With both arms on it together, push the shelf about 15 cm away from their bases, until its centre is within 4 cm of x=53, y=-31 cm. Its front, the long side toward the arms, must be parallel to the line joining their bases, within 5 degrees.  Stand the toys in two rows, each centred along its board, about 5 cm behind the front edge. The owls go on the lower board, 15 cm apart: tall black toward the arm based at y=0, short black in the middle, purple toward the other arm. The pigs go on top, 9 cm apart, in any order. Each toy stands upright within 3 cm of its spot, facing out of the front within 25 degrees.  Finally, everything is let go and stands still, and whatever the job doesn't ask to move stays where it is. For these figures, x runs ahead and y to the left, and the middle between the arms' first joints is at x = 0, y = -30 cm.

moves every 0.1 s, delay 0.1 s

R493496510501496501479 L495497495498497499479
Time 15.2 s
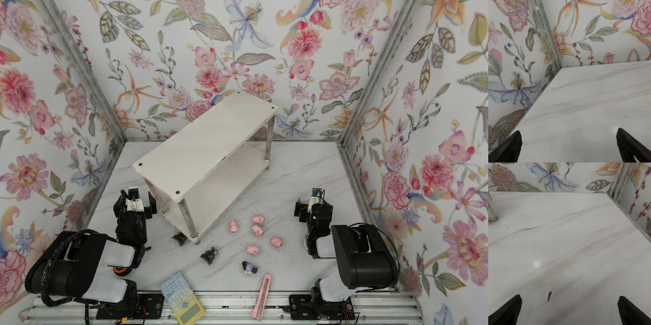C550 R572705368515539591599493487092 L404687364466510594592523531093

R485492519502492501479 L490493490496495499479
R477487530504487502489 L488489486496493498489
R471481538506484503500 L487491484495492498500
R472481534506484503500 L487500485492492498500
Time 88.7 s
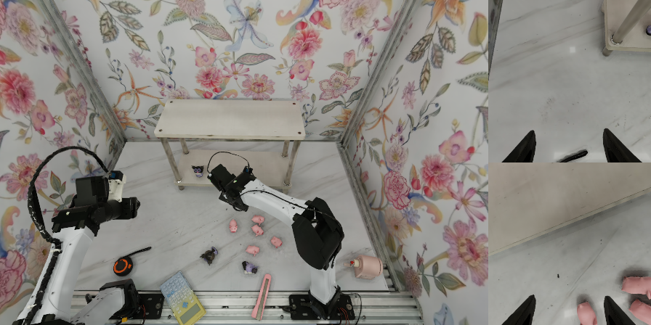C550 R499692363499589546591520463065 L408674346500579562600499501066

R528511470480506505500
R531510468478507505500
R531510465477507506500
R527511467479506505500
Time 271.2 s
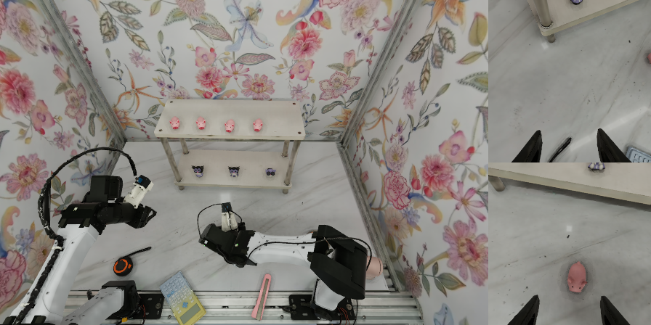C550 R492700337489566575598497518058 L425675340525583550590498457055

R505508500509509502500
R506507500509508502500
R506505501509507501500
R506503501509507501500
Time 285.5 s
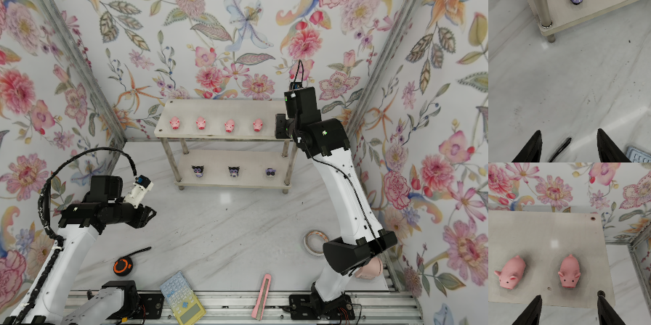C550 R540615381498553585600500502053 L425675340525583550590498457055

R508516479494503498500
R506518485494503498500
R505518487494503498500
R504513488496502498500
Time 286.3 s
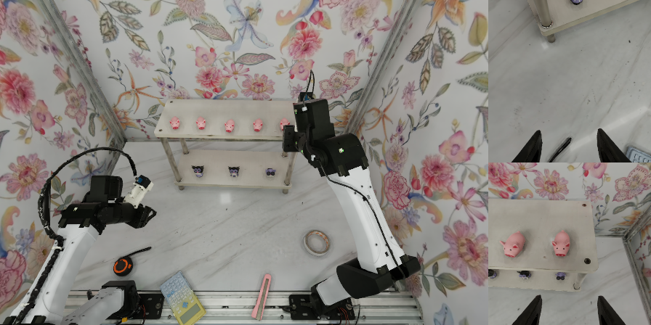C550 R543616371499554584600499502053 L425675340525583550590498457055

R503513494496502498500
R502512496496502498500
R501511499496502498500
R501512500496503498500
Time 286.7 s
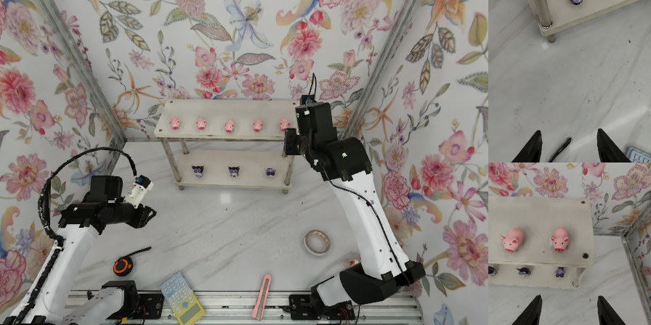C550 R543616369499554584600499502053 L425675340525583550590498457055

R501513501496503498500
R501512501496502498500
R502512501496502499500
R501509501497501499500
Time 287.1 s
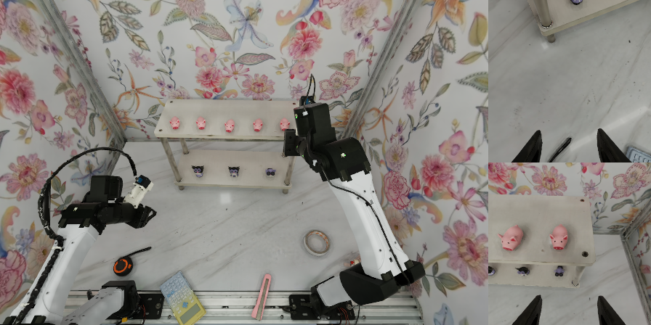C550 R543617369500555583600499501053 L425675340525583550590498457055

R500507502
R500504502
R500503502
R499502502
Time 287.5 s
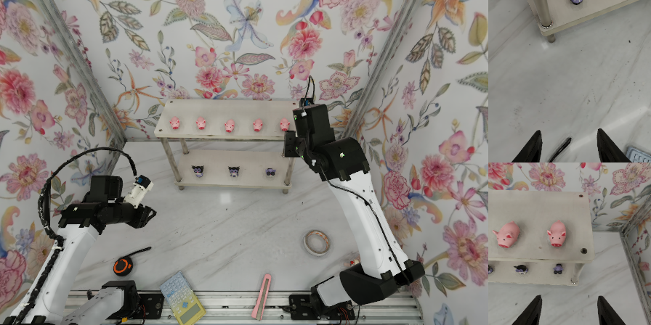C550 R544618369501556583600498500053 L425675340525583550590498457055

R499502502
hold
hold
hold
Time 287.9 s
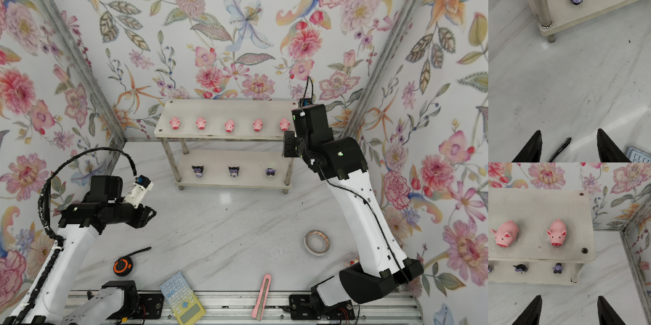C550 R543619369501557582600498500053 L425675340525583550590498457055

hold
hold
hold
hold
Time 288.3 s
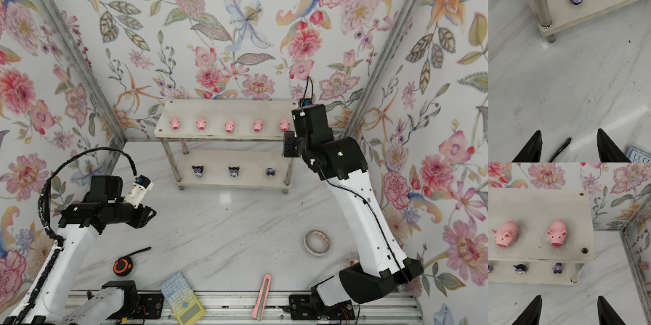C550 R543619369501557582600498500053 L425675340525583550590498457055

hold
hold
hold
hold
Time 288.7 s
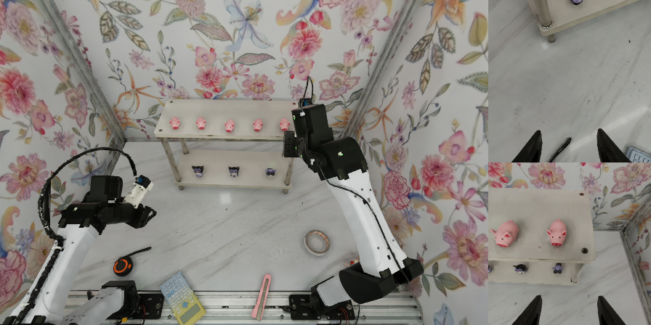C550 R543619369501557582600498500053 L425675340525583550590498457055

hold
hold
hold
hold
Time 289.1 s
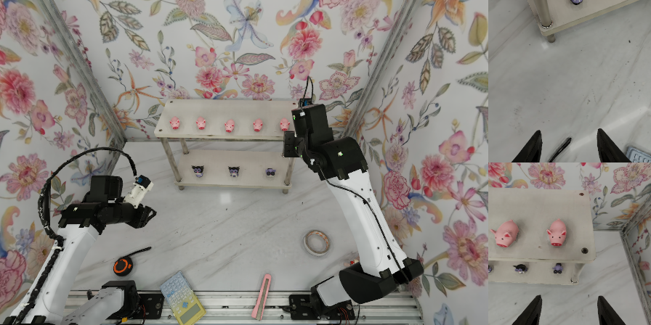C550 R543619369501557582600498500053 L425675340525583550590498457055

done
